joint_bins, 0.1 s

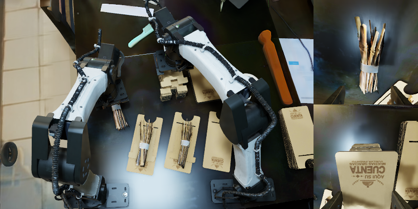R joints 29 121 109 -71 2 20, 383 -21 125, 12 3 -99, 17 -99 -1, 66. L joints -10 97 66 -58 0 -28, 291 177 73, 1 0 -100, 30 -95 0, 57. Camera -17 43 918, 33 -1 -94, -4 -100 0

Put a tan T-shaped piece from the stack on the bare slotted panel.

127 112 107 131 128 132 163 128 128 128 128 128 128 157
